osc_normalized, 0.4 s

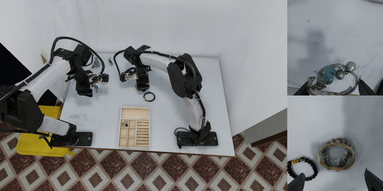R 304 -39 50, 1 -2 -100, 99 14 1, 85. L 221 218 133, 0 -10 -99, -99 -12 1, 68. Camera -196 -45 872, 46 0 -89, 0 -100 0

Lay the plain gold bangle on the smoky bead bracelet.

[-0.025, -0.031, 0.038, -0.002, 0.020, -0.452, -0.86, 0.000, 0.000, 0.000, 0.000, 0.000, 0.000, -0.36]
